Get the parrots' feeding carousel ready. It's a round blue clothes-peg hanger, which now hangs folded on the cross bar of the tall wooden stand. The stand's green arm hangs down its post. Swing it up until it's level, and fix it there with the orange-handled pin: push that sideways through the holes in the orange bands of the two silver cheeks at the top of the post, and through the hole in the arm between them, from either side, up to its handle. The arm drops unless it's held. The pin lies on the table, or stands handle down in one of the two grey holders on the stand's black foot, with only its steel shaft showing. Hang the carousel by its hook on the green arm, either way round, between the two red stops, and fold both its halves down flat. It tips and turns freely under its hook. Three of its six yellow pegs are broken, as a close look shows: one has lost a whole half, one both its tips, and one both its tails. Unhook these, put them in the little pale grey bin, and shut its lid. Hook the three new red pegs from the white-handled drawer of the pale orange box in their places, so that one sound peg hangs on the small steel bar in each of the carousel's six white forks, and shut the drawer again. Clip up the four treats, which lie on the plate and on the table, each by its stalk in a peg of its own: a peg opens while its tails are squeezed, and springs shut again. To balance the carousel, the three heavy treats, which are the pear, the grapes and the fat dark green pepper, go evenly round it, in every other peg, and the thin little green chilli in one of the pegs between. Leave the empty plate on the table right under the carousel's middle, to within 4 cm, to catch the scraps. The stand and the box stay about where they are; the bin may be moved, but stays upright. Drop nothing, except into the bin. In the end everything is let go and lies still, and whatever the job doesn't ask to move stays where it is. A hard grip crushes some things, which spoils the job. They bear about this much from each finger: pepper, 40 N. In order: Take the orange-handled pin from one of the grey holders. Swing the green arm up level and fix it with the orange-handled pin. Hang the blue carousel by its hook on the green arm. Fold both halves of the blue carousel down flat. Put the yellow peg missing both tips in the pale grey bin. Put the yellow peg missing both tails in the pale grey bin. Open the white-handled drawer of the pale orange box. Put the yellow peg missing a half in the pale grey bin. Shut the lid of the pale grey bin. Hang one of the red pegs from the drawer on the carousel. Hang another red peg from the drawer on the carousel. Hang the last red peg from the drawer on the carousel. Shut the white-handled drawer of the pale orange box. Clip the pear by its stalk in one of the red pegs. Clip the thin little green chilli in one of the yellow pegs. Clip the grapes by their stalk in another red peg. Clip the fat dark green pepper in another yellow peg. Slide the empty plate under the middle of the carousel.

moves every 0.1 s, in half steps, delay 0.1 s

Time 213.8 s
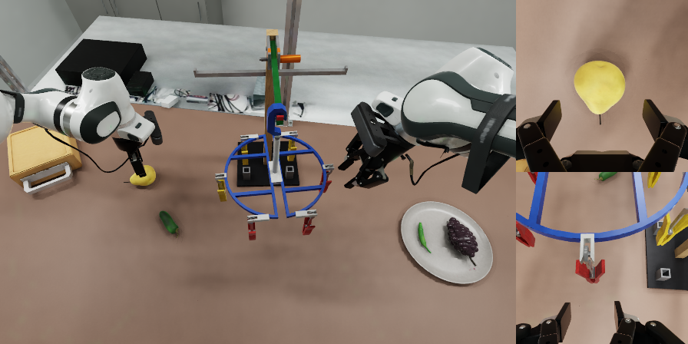C556 R552648345455589494489501599052e613553238 L400692383493600496543499410088e375565287

R437500496 L499562506
R438500502 L501564508
R453502508 L501562510
R470504514 L501560510
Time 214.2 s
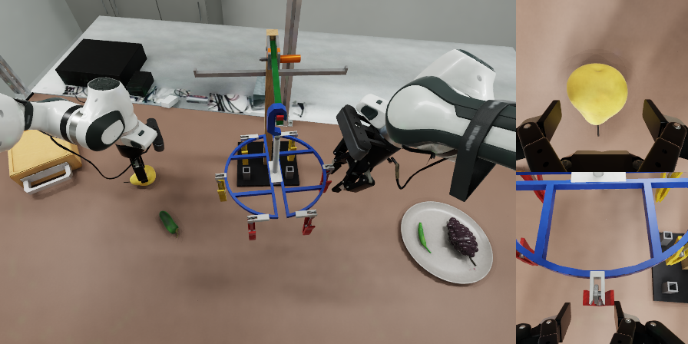C556 R544647342455589493488502599052e611553238 L399700382493600494543498410088e376567290

R482506517 L502544512
R489508520 L504528512
R489508520 L504516514
R489508520 L504508514506498499500
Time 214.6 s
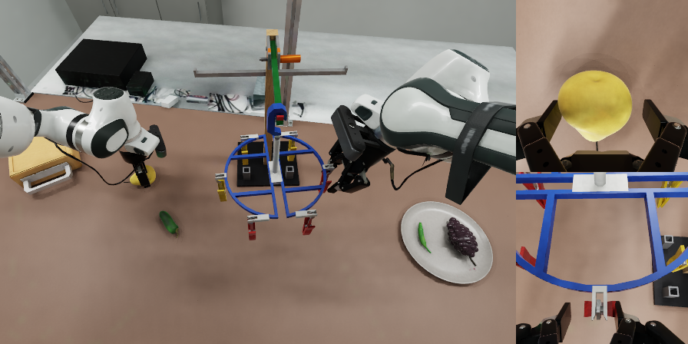C556 R542647342455589493488501599052e610553237 L399706382493600494543498410088e377570292

R489508520 L504508514506498499500
R488508516 L504508512
R489508512 L501510510
R495504507 L501510510
